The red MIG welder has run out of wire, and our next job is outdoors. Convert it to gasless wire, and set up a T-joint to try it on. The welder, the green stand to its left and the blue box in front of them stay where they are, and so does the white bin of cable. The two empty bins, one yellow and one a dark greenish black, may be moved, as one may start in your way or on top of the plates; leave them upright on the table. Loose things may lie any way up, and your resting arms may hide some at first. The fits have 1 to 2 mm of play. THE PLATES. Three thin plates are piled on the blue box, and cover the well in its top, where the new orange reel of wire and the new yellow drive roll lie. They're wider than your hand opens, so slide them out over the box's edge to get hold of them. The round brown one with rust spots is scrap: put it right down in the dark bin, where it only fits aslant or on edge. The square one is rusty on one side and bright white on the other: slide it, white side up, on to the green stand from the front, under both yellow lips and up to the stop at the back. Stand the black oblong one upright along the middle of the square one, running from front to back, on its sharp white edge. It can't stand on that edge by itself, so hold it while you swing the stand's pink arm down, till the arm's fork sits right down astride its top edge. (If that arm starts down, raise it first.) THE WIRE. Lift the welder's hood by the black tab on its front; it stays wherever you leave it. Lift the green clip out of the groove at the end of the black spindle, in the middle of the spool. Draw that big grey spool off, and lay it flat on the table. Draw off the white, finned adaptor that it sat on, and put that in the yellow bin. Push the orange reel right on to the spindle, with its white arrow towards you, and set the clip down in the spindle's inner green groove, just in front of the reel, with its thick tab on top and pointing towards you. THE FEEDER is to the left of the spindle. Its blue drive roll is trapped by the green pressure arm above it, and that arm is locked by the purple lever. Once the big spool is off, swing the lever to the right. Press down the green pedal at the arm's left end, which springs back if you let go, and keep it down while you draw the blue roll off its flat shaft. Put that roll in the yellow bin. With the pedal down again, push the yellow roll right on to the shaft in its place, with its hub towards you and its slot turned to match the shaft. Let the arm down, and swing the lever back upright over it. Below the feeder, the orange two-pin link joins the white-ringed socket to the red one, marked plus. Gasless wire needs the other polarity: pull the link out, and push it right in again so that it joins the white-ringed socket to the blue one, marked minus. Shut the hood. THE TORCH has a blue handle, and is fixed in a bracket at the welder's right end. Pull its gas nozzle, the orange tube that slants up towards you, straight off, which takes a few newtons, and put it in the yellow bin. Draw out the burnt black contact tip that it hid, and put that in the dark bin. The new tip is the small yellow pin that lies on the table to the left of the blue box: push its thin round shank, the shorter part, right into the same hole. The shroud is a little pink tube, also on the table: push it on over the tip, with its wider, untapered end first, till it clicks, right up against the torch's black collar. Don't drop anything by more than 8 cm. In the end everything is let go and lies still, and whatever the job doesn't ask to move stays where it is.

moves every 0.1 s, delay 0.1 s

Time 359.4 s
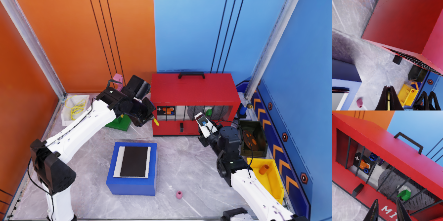C550 R532663369466519592580454539027 L484662371542583538571444544005

R455495497513486494500 L520497513499497482496
R455494494513486494500 L515497513499497484496
R458492492513487494500 L513493512500498486496
R464490492513488495500 L511492510501499488496
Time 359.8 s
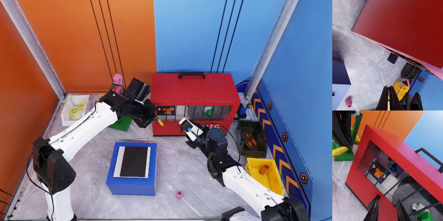C550 R517665367452516586569446548027 L488665372550579535562439549005

R475489494512492497500 L510492508502499491496
R480489494511493498500 L509492506502500493496
R482489493510494498500 L507491506503500494496
R483490492509494498500 L506491505503500495496
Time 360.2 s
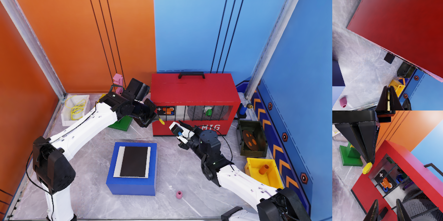C550 R508664365445512582562440550027 L489665373554577535559436550005

R486492493508495498500 L506492505503500495496
R489493494507496499500 L504492504502500496496
R492493495506497499500 L503494503502500497496
R493494495506497500500 L501495502
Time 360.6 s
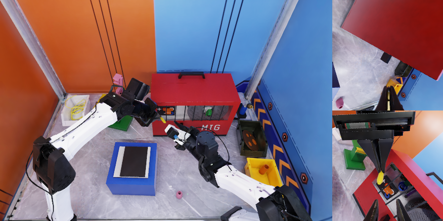C550 R504663363441509580558437550027 L491665374556575536557434549005

R493494495506497500500 L500497501
R492494494506496500500 L499498499
R491494494505496499500
R494494495505497500500 L499498499
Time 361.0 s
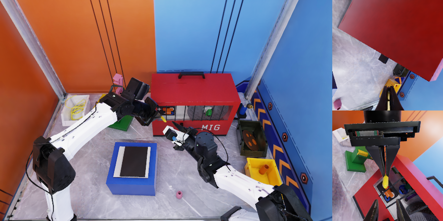C550 R502662362439507579557434550027 L491664375557573537556432548005

R496495496504498500500 L499497499
R498495498504499500500 L499497499
R498496498503499500500 L499497499
R498496498503499501500 L499497499
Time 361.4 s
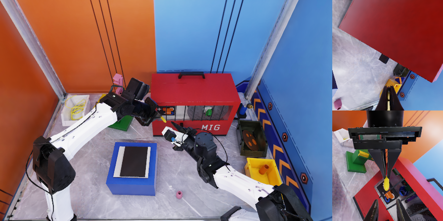C550 R501662361438507578556434550027 L491664375557573537556432548005

R498496498503499501500 L499497499
R498496498503499501500 L499497499
R499498498 L499497499
L499497499
